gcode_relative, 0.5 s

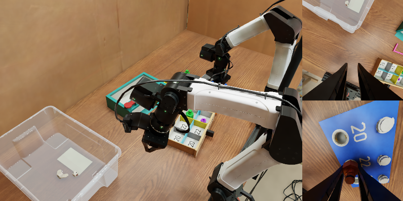R 271 -267 35, -2 -2 -100, 95 -30 -1, 29. L 238 305 193, 26 12 -96, 46 -89 1, 24. Camera -44 666 779, 46 -60 -66, -79 -61 0

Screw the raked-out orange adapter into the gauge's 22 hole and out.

T1 G91 G1 X1.3 Y-0.8 Z0.2 A0.1 B-0.3 C29.1 S0.0
T2 G91 G1 X0.0 Y0.0 Z0.0 A0.0 B0.0 C0.0 S24.2
